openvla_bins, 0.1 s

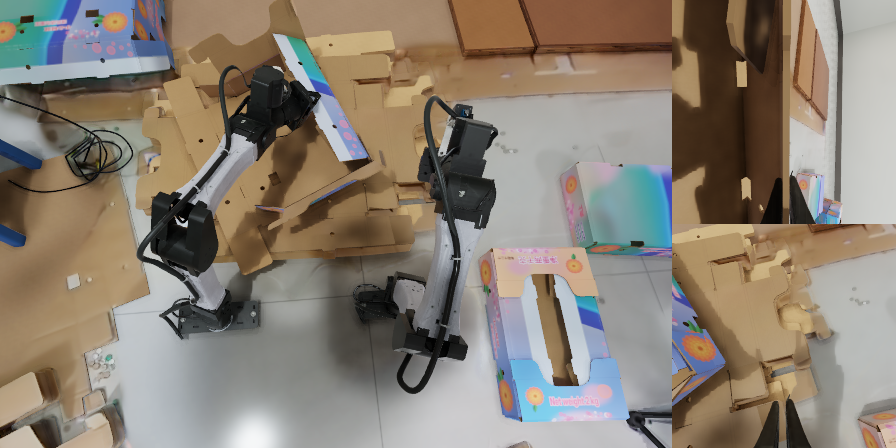R 216 -135 784, 11 -38 92, 98 17 -4, 4. L -49 -305 913, 58 -49 65, 46 -46 -76, 3. Camera 1017, 3 -36 -93

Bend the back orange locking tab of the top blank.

119 135 132 128 136 110 42 128 125 129 128 124 115 0
